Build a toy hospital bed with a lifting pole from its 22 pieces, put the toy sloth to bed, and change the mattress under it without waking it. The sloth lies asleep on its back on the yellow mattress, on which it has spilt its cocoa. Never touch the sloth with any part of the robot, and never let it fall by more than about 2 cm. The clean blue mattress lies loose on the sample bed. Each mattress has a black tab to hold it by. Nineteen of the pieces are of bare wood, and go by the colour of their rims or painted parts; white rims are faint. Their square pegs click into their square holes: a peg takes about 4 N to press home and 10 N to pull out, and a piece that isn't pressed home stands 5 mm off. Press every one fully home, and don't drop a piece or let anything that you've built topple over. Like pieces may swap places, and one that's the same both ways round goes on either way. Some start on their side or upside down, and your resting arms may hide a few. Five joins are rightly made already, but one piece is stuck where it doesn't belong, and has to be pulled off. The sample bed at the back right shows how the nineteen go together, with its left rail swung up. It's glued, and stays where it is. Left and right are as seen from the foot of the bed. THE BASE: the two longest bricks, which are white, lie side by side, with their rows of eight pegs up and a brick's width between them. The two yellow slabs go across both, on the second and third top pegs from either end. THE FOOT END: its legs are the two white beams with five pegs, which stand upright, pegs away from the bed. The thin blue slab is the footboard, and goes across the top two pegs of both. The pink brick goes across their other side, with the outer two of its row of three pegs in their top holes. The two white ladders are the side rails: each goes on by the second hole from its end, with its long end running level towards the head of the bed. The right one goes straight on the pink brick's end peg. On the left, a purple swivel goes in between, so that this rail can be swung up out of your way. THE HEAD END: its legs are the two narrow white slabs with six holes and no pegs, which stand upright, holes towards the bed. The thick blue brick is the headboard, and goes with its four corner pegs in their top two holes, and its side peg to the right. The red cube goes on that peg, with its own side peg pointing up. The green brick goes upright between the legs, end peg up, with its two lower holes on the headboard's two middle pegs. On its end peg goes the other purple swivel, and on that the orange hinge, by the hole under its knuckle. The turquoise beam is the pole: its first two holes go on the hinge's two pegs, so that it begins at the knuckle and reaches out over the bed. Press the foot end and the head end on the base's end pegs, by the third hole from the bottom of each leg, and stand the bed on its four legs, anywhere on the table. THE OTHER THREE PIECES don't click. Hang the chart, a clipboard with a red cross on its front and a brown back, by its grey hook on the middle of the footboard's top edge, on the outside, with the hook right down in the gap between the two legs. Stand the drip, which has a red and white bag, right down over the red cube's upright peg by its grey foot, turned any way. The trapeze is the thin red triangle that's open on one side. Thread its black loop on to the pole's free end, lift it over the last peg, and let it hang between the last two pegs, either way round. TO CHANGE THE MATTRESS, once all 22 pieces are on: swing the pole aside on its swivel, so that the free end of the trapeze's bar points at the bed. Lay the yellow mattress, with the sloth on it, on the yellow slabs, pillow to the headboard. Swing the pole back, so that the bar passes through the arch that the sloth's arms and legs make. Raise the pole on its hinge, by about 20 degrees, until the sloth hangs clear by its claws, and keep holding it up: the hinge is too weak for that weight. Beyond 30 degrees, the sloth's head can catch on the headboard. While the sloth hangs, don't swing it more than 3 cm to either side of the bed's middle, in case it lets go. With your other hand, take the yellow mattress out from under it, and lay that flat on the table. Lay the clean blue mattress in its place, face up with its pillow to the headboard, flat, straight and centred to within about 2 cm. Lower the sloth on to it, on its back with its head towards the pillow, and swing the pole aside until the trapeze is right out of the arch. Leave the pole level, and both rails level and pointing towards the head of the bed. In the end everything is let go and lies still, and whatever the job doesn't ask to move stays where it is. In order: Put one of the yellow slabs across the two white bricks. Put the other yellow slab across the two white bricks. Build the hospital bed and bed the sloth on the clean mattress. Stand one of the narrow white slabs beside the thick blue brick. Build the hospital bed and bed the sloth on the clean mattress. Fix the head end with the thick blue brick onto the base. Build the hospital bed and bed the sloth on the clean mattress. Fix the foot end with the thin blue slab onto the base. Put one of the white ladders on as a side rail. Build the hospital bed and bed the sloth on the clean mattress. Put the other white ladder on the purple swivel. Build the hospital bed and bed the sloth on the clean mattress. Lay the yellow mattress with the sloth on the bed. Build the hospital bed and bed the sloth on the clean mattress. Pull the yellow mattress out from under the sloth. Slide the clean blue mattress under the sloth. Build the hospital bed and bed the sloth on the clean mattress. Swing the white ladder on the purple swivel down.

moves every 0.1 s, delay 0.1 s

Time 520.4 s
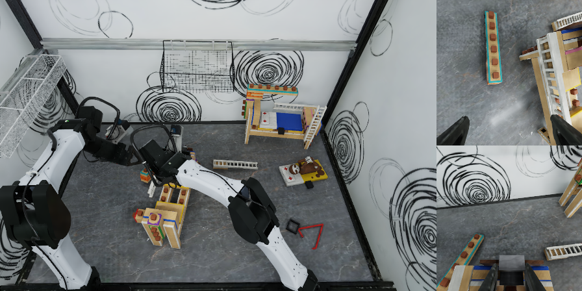C550 R469680399514548587599499485026 L425681386543587525586468461090

R499498497
R499501497
R499504498498500500490
R500506498
R500508499496500500490
R499510500494499500490
